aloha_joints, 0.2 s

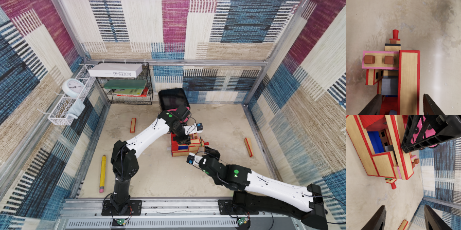R joints 65 56 44 -36 46 -37, 220 -129 193, 84 11 -53, 54 -18 82, 53. L joints -42 113 109 -63 18 39, 310 -46 180, 4 -49 -87, -100 -9 0, 53. Camera -105 47 911, 63 -1 -78, -1 -100 1
[-0.734, 1.970, 1.906, -1.107, 0.320, 0.686, 0.59, 1.141, 0.977, 0.764, -0.631, 0.808, -0.637, 0.59]

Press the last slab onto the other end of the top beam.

[-0.647, 1.967, 2.074, -1.271, 0.298, 0.651, 0.60, 1.141, 0.977, 0.764, -0.631, 0.808, -0.637, 0.60]
